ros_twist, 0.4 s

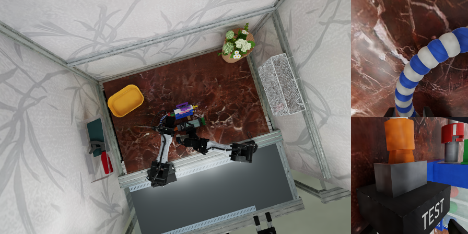R 262 44 51, 73 21 -65, 67 -4 74, 71. L 269 169 42, 2 -2 -100, 89 -45 3, 27. Camera 285 116 1378, 5 -1 -100, -27 -96 0

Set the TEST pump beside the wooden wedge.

right_twist: {linear: {x: -0.006, y: 0.001, z: -0.001}, angular: {x: 0.00, y: 0.01, z: 0.02}}
right_gripper: {position: 0.071}
left_twist: {linear: {x: 0.000, y: -0.004, z: 0.003}, angular: {x: 0.00, y: 0.00, z: -0.02}}
left_gripper: {position: 0.029}
